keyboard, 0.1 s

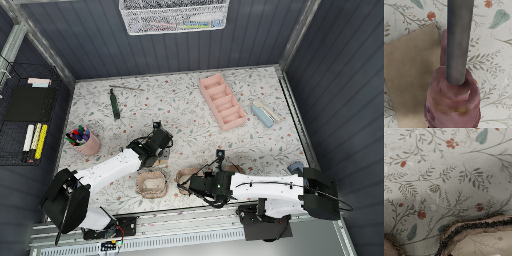R 84 854 246, 6 82 57, 100 -2 -8, 7. L -156 865 359, 1 86 50, 100 1 -3, 23. Camera 936, -2 88 47, 100 2 0

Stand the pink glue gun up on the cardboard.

R> x7 L> s2 i1 q2 x23
